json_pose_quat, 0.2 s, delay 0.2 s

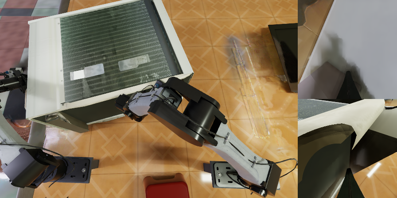R 325 -37 247, 70 -51 -50, -58 -82 2, 0. L 416 600 214, 60 -60 -53, 49 -26 83, 0. Camera 54 0 887, 36 2 -93, 3 -100 -1
{"right": {"position": [0.325, -0.037, 0.247], "rotation": [0.160, 0.826, -0.259, 0.474], "gripper": 0.000}, "left": {"position": [0.416, 0.600, 0.214], "rotation": [0.460, 0.779, 0.400, 0.147], "gripper": 0.000}}

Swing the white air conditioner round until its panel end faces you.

{"right": {"position": [0.326, -0.039, 0.245], "rotation": [0.165, 0.827, -0.260, 0.470]}, "left": {"position": [0.416, 0.599, 0.214], "rotation": [0.460, 0.778, 0.402, 0.145]}}
